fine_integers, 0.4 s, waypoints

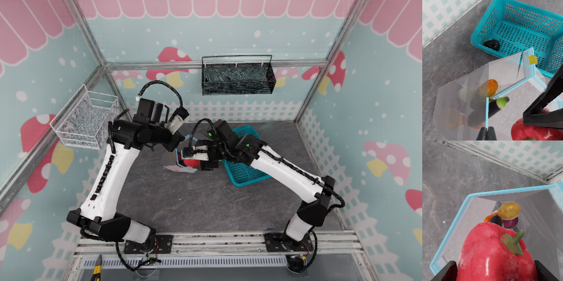R 246 91 306, 25 72 -65, 90 7 42, 68. L 303 143 359, 48 -49 -73, -74 -67 -4, 1. Camera -132 34 876, 63 -1 -77, -1 -100 0
24628,9136,30574,-16089,-20858,-11453,6779,30275,14257,35853,24518,-11199,10042,71

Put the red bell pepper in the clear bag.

24725,8873,32766,-15943,-20337,-12430,7652,30278,14273,35829,24522,-11198,10018,0
